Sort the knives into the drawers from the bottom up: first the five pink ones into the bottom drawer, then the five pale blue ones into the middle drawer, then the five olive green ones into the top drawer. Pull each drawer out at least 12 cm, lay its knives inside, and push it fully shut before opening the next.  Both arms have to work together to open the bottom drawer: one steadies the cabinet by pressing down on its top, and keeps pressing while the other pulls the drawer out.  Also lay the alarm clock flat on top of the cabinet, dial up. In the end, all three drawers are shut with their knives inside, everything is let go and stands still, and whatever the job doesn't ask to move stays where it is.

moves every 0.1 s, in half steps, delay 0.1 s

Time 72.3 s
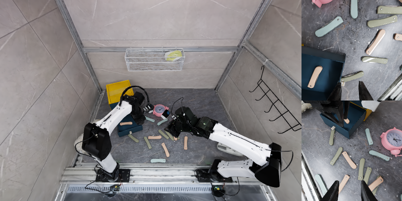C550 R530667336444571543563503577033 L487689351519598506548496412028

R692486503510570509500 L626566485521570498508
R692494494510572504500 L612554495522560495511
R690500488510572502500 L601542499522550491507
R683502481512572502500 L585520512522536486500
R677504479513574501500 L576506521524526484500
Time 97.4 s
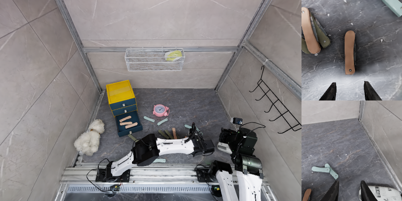C550 R609664331523550583597500474033 L561706321507591542598502481040

L504564516501502497500
L493574516500500504500
L491570515498500505500
L492550516499498503500
L489534515499496503500
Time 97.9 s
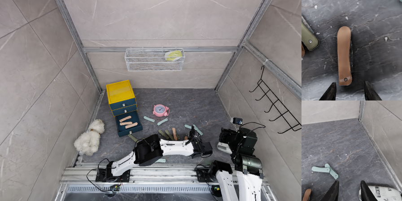C550 R609664331523550583597500474033 L562716322507590542598502479040

L492520512
L492516508
L492514508
L492510508
L492510508
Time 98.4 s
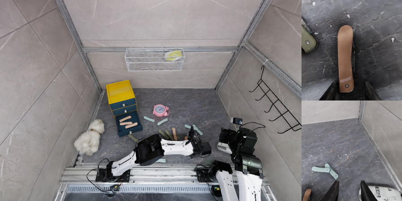C550 R609664331523550583597500474033 L562718322507590542598503479040

L494510507
L492510508
L493508505
L494508502
L496506500
L496506500
L496506500
L496506500
L496506500
L496506500
L496506500
L496506500
L496506500
L496504500498500501470
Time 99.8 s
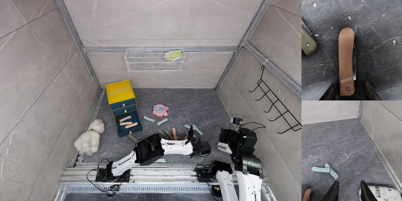C550 R609664331523550583597500474033 L561719323507590542598502480040

L496502500498500501470
L491502499499500503484
L490502498497500503490
L490502498497500503490
L490502498497500503490
L490502498
L490502498
L490502498
L490502498
L490502498
L490502498
L490502498
L490502498
L492502497
L479474496496500510490
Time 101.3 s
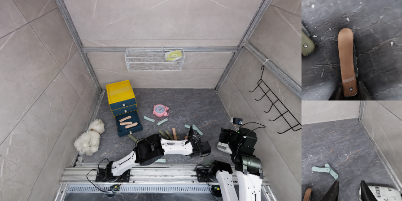C550 R609664331523550583597500474033 L562719324508590543598501480022

L464446491494500518490
L475412491495506513490
L502382490496512500490
L488368488495524493490
L457360485493534494490
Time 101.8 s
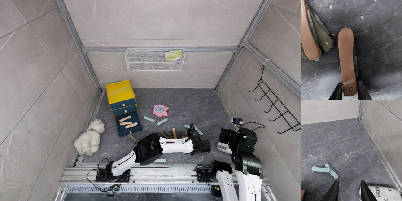C550 R609664331523550583597500474033 L557714323499592540597510479022

L404362494492536501490
L379370505491538504490
L367388514490538508490
L363402515489540511490
L369412518490542513490
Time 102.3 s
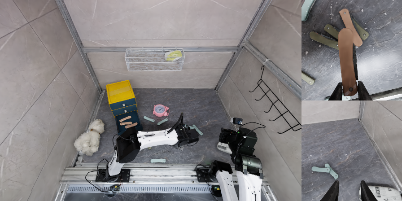C550 R609664331523550583597500474033 L530694326497595532591516461022

L369418518493544514490
L371424523495546513490
L373428529495548513490
L372436540496548512490
L372442551499546513490
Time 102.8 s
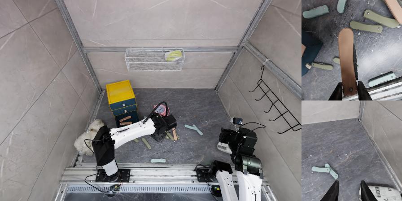C550 R609664331523550583597500474033 L503685332491596527580523445022

L367456566504544514490
L367466581507542512490
L371486601514538512490
L380498623522536511490
L412516632525538509490
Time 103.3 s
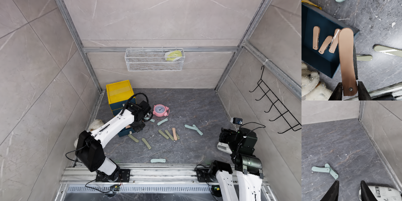C550 R609664331523550583597500474033 L467685348482596523569529434022

L435528637527538508490
L466538631525534507490
L480548625522528506490
L495548593520520502490
L503544566517514499490
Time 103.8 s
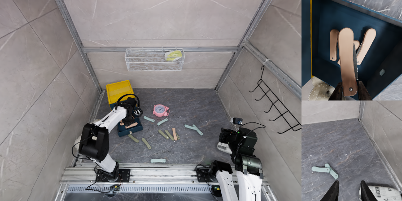C550 R609664331523550583597500474033 L453701365479594526558534426022

L511526541514512498490
L513512531512508497490
L515494531514506496490
L515482531516504496490
L515478531516504496490
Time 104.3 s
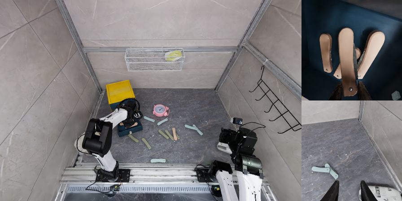C550 R609664331523550583597500474033 L453708365479594526556533424022

L515476531516504496490
L514476529514504496490
L514474529514504496490
L513476525512504497490
L512476523511504495490
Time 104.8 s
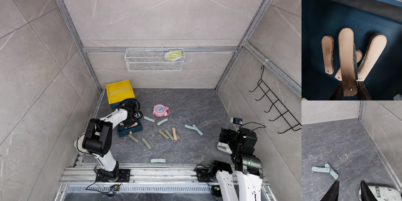C550 R609664331523550583597500474033 L453708366479594527556534424022

L510478520509502496490
L508480514507502497490
L506486508
L503490503
L502494499
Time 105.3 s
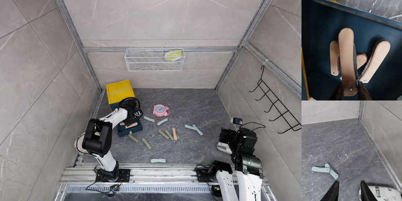C550 R609664331523550583597500474033 L454706369480593531555537425022

L502496499
hold
hold
hold
hold
L499502498500500500514
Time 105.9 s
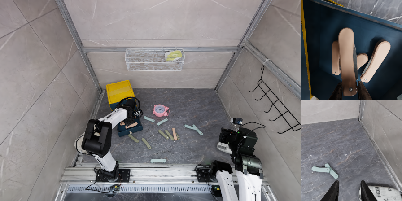C550 R609664331523550583597500474033 L454705369481593532555537426022

L499500498500500500513
L494478485494494502509
L489458472488490503500
L485432454489468505500
L482420436491446504500
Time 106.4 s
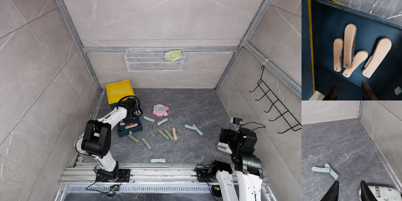C550 R609664331523550583597500474033 L454699368480593530558536427033

L514412423494432502500
L544408419498426501500
L597426432500430494500
L629448445500432489500
L650502455493434488500
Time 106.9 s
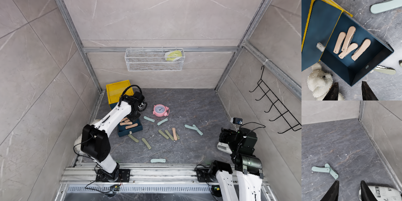C550 R609664331523550583597500474033 L467679361478593529578535449033

L661548459486436486500
L663578459483438485500
L663584461486440482500
L662580463491442478505
L662576463493442477505
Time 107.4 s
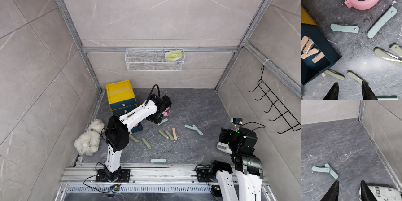C550 R609664331523550583597500474033 L505685356484596521594522472034

L654576469495444478505
L649580473498446479500
L620578476498454484500
L600572480497464488500
L568560487498472494500
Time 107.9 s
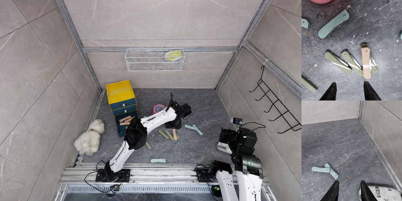C550 R609664331523550583597500474033 L536696350495598518600505496040

L549552493499480498500
L521544493497486503500
L506538493496490506500
L496536495495492509500
L494536496495494509500
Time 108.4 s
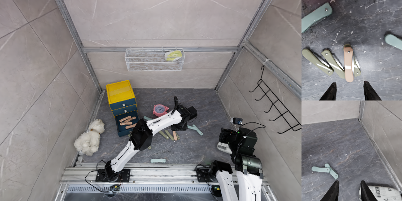C550 R609664331523550583597500474033 L545698349500598519600499505040

L494538496496496510500
L491540495496496510500
L491534495496496510500
L494520496499498507500
L495508498
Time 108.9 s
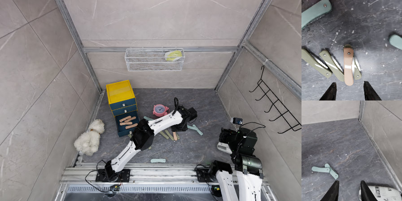C550 R609664331523550583597500474033 L545702349497599517600502507040

hold
L496500500
L496498502
L496500502
L496500502
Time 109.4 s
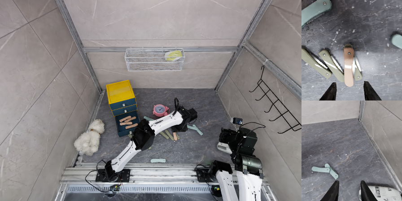C550 R609664331523550583597500474033 L545703349496598517600503507040

hold
hold
hold
L509510505502502495500
L521518513506502489500
L513540510505502491500
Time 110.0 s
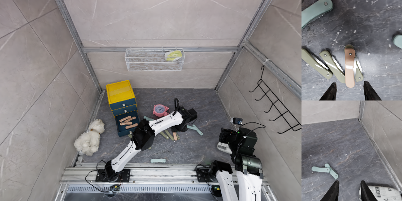C550 R609664331523550583597500474033 L544705349495598517600504507040

L508546510503502492500
L504540509504502494500
L505526513503502492500
L508510514503502492500
L508502514503502492500
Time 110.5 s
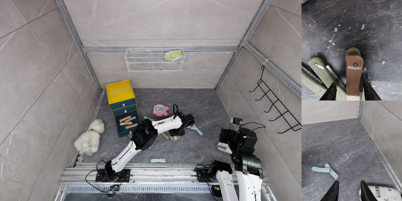C550 R609664331523550583597500474033 L542717348493599516600506507040

L506502508502502495500
L506500508502502495500
L506500508
L506500508
L506500508
L506500508
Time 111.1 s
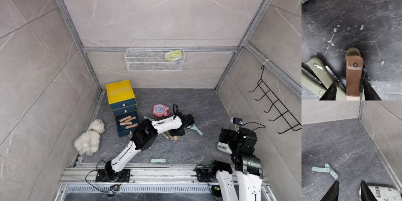C550 R609664331523550583597500474033 L542717348493598516600506507040

L505500507
L503500507
L502500506
L502500504
hold
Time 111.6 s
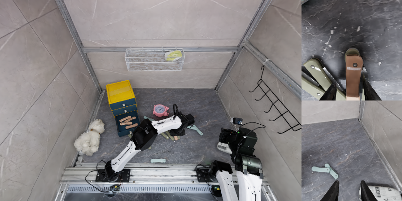C550 R609664331523550583597500474033 L543717349495598517600504506040

hold
hold
L498500501500498500470
L497502499498500501470
L493500499498500501485
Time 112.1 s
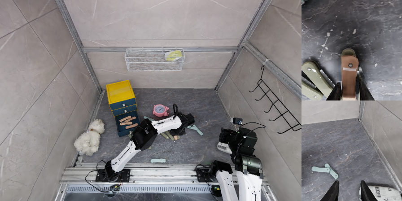C550 R609664331523550583597500474033 L545717349497598518600502506023

L492500497499500503488
L492500497499500503488
L492500497497500503488
L492500497
L494500496
L494500496
L494500496
L497500497
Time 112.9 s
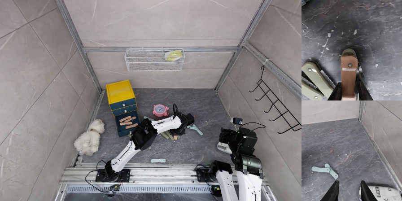C550 R609664331523550583597500474033 L544717350497598518600502506023

hold
hold
L506500498
L509500501
L510500502
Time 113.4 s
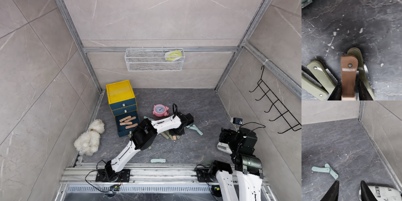C550 R609664331523550583597500474033 L542717349495598517600504506023

L510500502
L510500502
L510500504
L510502504
L496472495499500503490
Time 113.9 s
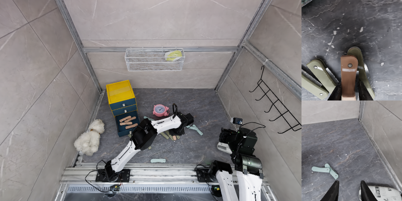C550 R609664331523550583597500474033 L542717349495599516600504506023

L479444485496500510490
L485414489497510508490
L491398495500520504490
L464396496500540506490
L432400493501556513490
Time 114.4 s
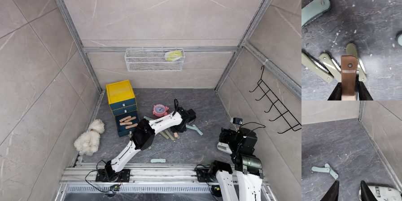C550 R609664331523550583597500474033 L544704350496599517600504501023

L385402500499564520490
L361388514504568520490
L348388530508570520490
L345398538514572522490
L347416539518576527490
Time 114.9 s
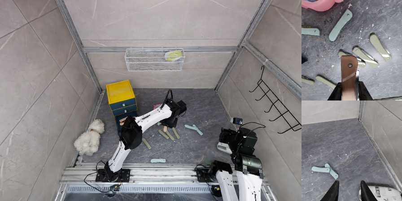C550 R609664331523550583597500474033 L520686353493598518592514463023

L350428540522578532490
L351438549526580532490
L355442558532580530490
L356466555530580520490
L363490550526580511490
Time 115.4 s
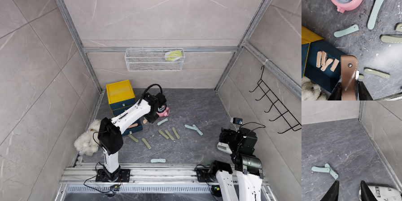C550 R609664331523550583597500474033 L492679359487595528568530433023

L370536541510572498490
L382572534497562488490
L409596542489546485490
L431602548489532483490
L471592540494524485490
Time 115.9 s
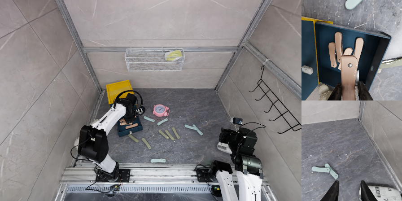C550 R609664331523550583597500474033 L458693364495597523547523415024

L494590522497516488490
L509566501499512492490
L511542495500508494490
L512518502504506494490
L510508502505504496490
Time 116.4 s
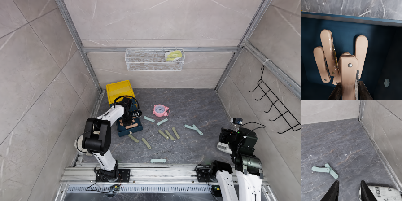C550 R609664331523550583597500474033 L456706365499598518542517411024

L508506499505504496490
L507504497
L509504496
L509502496
L507500497
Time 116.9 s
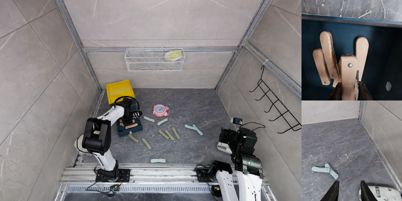C550 R609664331523550583597500474033 L456708365499598518542517411024

L504496500
L503492503
L503490503
L501492502
L500494500
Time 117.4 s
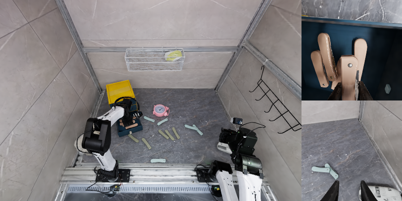C550 R609664331523550583597500474033 L457708365501598519541517411024

hold
hold
hold
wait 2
L500500500498500501514
L500500500498500501511
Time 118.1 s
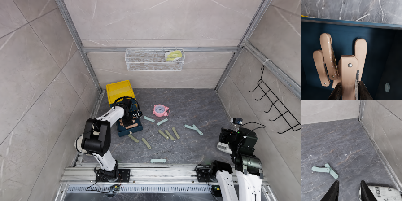C550 R609664331523550583597500474033 L457707365501598520541518411025

L498476490494498500508
L495454478490494502500
L492412486504476498500
L491380495521458493500
L498356490540440486500
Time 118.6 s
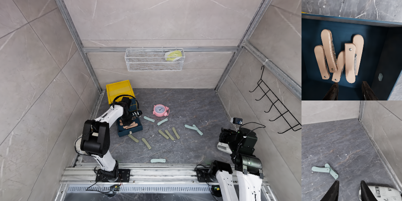C550 R609664331523550583597500474033 L457701363501598519545517412034

L506350482551430481500
L521376483553418467500
L530408488553410456500
L519468494551400446500
L510502504554392443500
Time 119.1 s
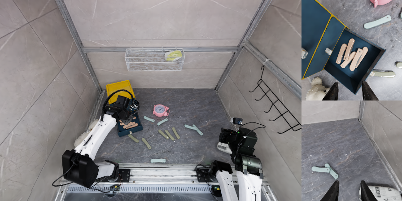C550 R609664331523550583597500474033 L462675359504585552578530445034

L504524505562388442500
L506522508575388441500
L520526502580396443500
L533528495584404446500
L537540489576420458500
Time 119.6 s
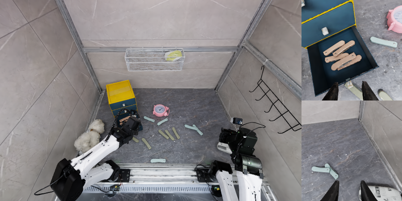C550 R609664331523550583597500474033 L468688351491567574599514499034

L533556484568430470500
L522554495555444482500
L519546505547458487500
L508528520538470488500
L499520529529480492500
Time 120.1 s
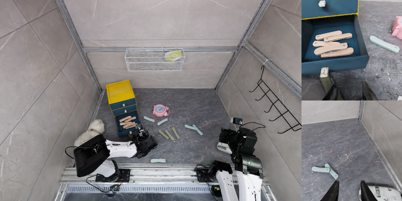C550 R609664331523550583597500474033 L477705346474549583596505527034

L484512524521484498500
L475510519515488505500
L475502513511488506500
L480498508510490509500
L483494507510492509500
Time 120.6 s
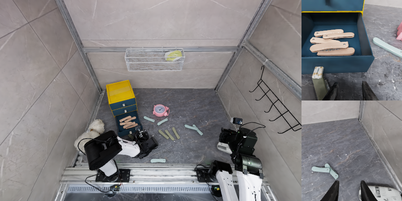C550 R609664331523550583597500474033 L477709348472545585595499532034

L485494506510492509500
L485494506509494507500
L485494506508494508500
L486494504508494508500
L488496503505496507500
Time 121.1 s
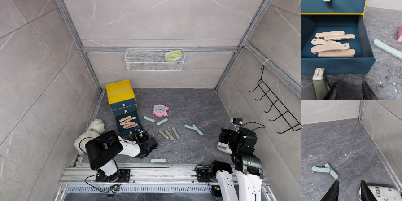C550 R609664331523550583597500474033 L476709349469542585594500534034

L492498501
L496498502
hold
hold
hold
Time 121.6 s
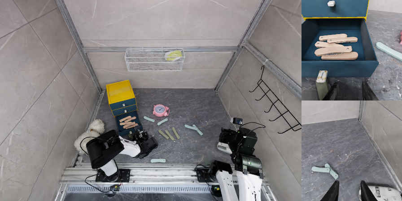C550 R609664331523550583597500474033 L475708349467540586594501535034

hold
L514496518499506498500
L526490537500514496500
L515490563502514495500
L505494580500516496500
